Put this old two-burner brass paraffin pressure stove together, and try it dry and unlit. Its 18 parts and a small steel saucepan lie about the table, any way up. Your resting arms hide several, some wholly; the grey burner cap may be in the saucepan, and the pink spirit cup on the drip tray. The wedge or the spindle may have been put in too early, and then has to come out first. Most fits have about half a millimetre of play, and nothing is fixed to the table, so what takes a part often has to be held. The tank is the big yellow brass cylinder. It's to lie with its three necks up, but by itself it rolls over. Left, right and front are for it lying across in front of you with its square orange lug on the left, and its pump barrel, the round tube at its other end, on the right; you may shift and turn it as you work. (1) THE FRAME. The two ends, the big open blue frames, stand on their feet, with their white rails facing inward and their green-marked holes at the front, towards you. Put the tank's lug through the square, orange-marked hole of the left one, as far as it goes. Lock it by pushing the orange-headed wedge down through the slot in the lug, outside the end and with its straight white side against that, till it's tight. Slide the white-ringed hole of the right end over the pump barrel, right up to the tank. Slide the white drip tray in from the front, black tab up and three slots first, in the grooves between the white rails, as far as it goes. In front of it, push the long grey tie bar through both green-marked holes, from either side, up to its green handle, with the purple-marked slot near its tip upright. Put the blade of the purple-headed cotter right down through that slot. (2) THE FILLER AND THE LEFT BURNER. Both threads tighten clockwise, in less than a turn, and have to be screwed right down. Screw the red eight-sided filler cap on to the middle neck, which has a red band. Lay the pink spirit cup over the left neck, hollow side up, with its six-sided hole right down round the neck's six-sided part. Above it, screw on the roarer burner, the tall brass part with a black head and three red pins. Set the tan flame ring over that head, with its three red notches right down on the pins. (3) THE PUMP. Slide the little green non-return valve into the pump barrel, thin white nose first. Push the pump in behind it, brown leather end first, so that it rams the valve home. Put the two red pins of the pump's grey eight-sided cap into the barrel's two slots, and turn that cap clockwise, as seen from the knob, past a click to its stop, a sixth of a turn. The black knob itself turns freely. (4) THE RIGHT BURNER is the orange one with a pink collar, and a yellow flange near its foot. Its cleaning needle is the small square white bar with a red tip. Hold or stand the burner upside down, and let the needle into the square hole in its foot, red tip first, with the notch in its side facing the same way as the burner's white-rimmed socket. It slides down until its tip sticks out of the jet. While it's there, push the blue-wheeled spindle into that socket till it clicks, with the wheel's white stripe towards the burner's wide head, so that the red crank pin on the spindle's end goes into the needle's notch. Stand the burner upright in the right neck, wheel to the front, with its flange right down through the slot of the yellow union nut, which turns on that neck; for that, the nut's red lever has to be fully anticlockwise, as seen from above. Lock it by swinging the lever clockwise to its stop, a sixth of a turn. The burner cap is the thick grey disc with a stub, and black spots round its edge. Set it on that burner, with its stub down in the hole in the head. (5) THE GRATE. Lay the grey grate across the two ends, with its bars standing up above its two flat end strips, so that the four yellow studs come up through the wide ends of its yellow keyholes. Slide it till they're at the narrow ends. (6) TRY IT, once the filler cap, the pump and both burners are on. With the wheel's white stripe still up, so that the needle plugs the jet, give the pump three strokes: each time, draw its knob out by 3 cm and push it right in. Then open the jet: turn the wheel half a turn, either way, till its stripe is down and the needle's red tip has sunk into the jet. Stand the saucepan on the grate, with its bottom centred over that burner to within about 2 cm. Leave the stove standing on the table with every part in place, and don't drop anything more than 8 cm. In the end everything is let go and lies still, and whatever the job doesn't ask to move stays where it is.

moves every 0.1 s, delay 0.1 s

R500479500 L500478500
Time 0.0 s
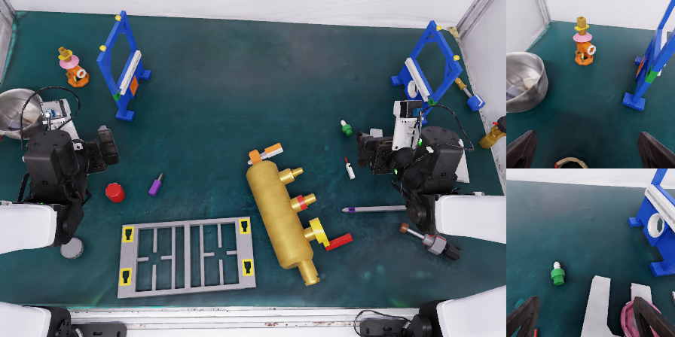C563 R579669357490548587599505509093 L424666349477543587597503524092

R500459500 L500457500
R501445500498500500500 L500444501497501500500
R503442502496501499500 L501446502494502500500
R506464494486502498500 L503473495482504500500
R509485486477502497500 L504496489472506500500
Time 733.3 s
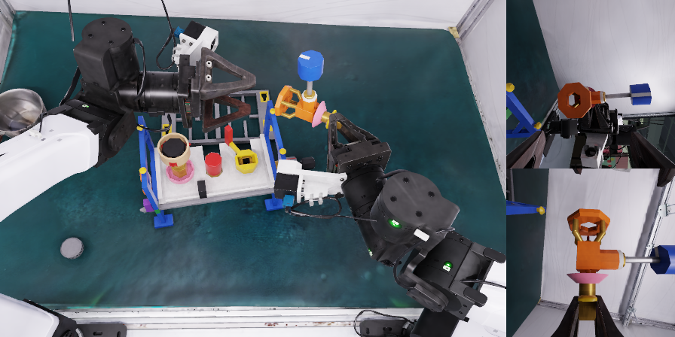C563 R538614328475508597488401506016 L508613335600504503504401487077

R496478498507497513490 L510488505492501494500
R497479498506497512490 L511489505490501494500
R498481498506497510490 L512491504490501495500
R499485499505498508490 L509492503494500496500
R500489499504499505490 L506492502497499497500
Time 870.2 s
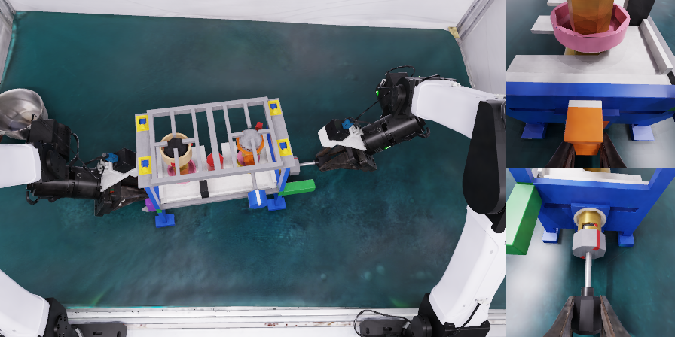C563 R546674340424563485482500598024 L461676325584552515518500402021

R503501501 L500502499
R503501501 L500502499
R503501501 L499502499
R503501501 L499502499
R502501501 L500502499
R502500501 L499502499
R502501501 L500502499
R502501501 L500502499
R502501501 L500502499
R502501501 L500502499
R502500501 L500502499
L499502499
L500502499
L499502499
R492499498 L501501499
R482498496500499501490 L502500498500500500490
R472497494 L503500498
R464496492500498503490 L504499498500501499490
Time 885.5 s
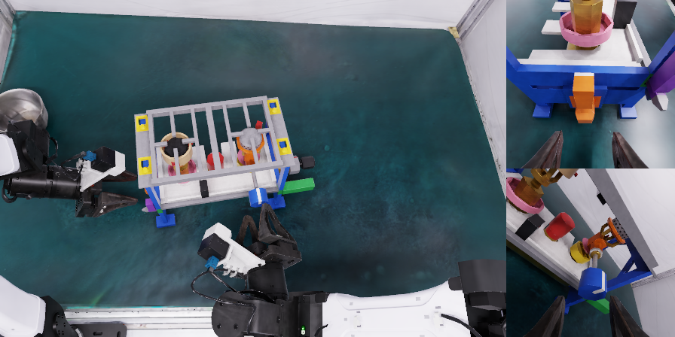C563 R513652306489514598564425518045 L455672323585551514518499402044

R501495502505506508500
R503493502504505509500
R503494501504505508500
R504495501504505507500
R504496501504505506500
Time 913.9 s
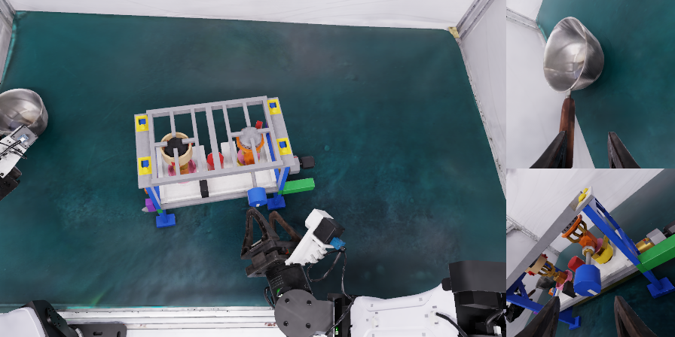C563 R515651305470509595567573514055 L390665335477564573561568460036

L493491504503497503500
L496494503502499502500
L498497501
hold
hold
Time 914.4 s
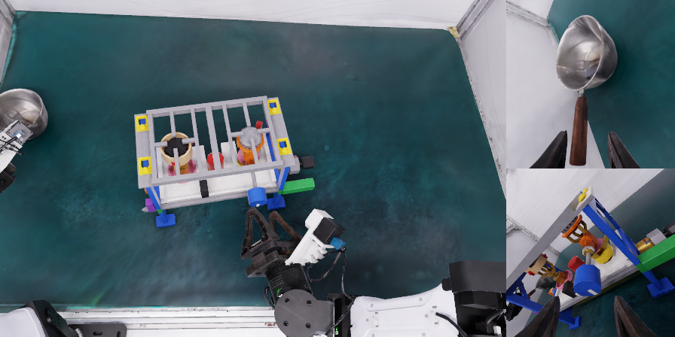C563 R515651305470509595567573514055 L388663336472561574560572464036

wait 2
L498499505494495501500
L496498510488490501500
L493503513489490501500
L493515510490492499500
L494529502490494498500
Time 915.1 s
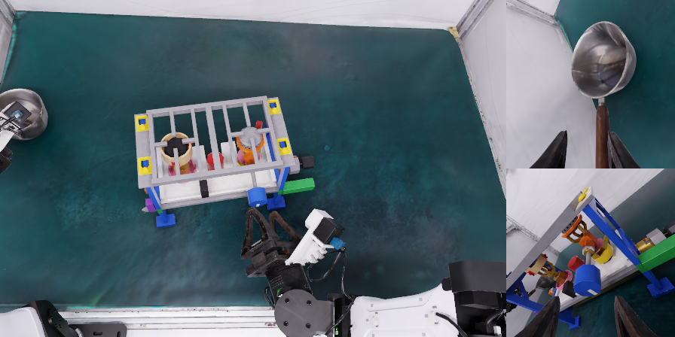C563 R515651305470509595567573514055 L386658341466562571559572464036

L495523502493496498500
L496514505496498499500
L496510507
L497509509
L498510509
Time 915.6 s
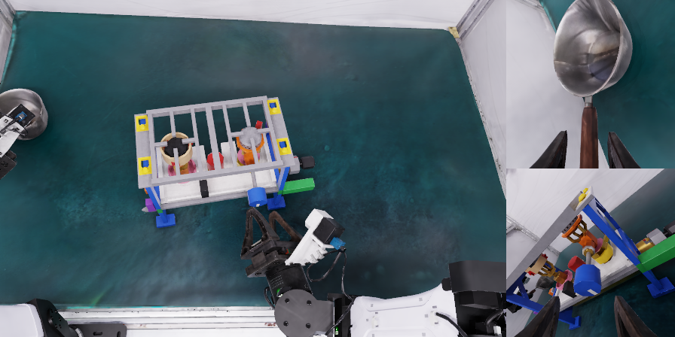C563 R515651305470509595567573514055 L384665341464568565562569462036

L498509508
L498507508
L499505507500500500490
L500504506500500500490
L500504504499500500494
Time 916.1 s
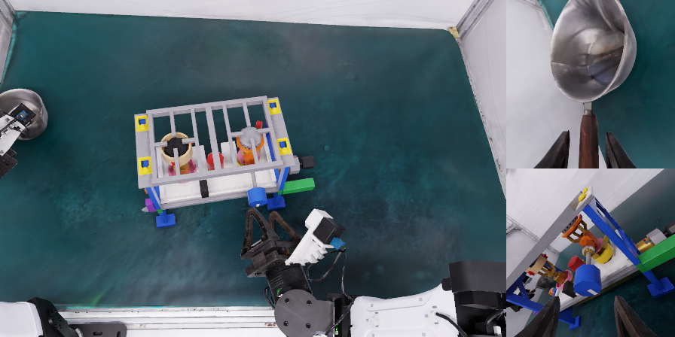C563 R515651305470509595567573514055 L383667343464568564562569462029

L500505503
L501506503
L501506503
L501505502499500499495
L501502502500500499495
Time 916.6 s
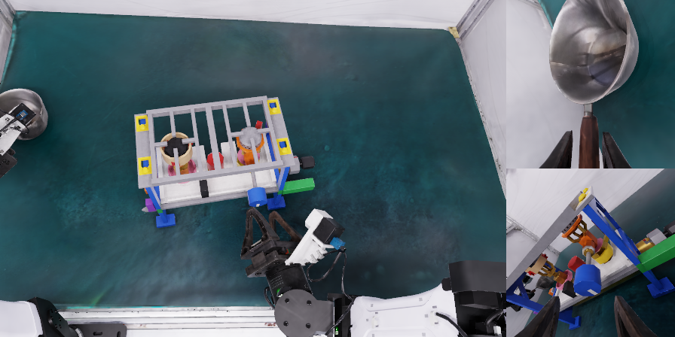C563 R515651305470509595567573514055 L382668343464568564562569462025

L501500501
hold
hold
hold
L501500501500500500490
L501500501500500500490
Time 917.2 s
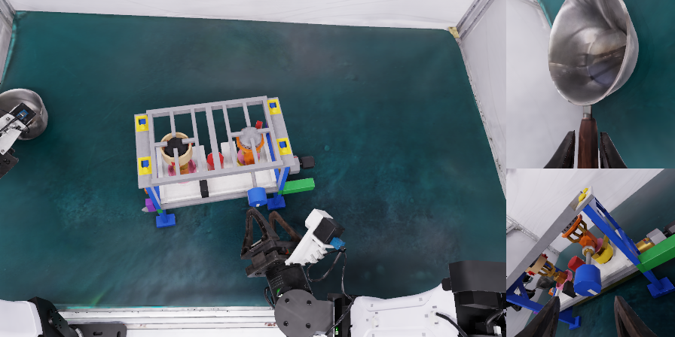C563 R515651305470509595567573514055 L382668344464568564562568462019

L501500500500500500494
L500501499
hold
hold
L500501499500500500487
L500501500500500500487
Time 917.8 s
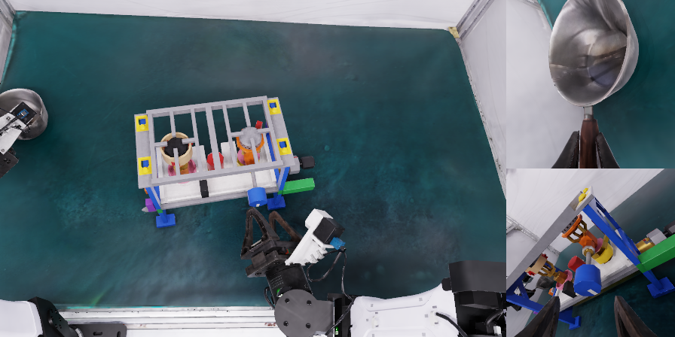C563 R515651305470509595567573514055 L383668344464568564562569462013

L500501500500500500488
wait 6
L504490500501501499490
L508479502501502498490
L522476506505506496490
L535475512510509494490
